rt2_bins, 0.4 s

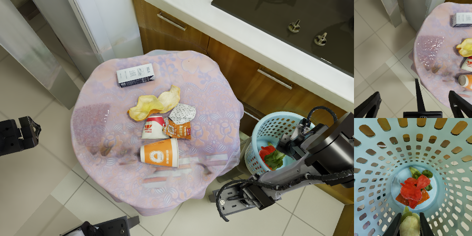R 126 -488 -86, 23 -23 -95, -70 -72 0, 24. L 276 294 300, 45 -1 -89, -1 -100 0, 93. Camera 41 -23 806, 33 -9 -94, -26 -97 0

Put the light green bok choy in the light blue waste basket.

0 123 142 86 142 134 127 206 128 128 128 128 128 128 0
